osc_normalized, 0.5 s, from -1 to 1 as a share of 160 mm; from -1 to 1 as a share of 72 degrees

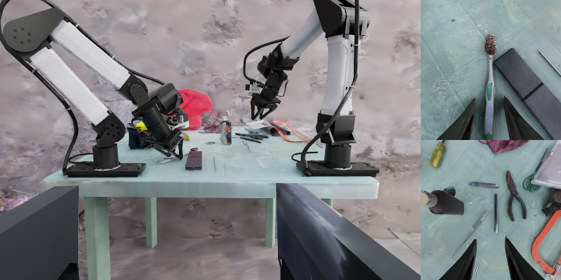R 345 -158 110, 39 29 -87, 58 -81 -1, 43. L 131 146 14, 45 -33 -83, -59 -81 0, 43. Camera -657 30 236, 98 0 -21, 0 -100 0

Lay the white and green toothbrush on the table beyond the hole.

[0.004, 0.005, -0.010, 0.000, 0.000, 0.000, 0.06, 0.006, 0.002, 0.007, -0.005, -0.001, -0.003, 0.06]
